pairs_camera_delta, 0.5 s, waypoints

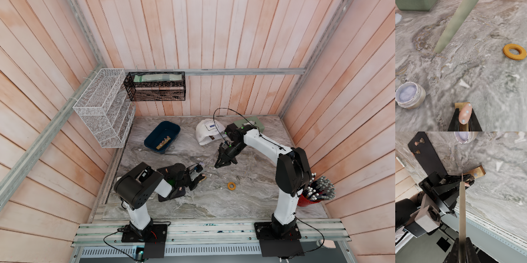R 98 174 802, -63 71 31, 78 55 32, 7. L 26 250 881, 81 -1 58, 42 70 -58, 10. Camera 871, 0 -64 -77

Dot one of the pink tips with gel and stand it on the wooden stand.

R: position x=-1 y=-8 z=-8 rotation rx=+0.1 ry=-1.4 rz=+0.8 grip=-7 | L: position x=-1 y=+9 z=+9 rotation rx=+0.0 ry=+0.0 rz=+0.3 grip=-10
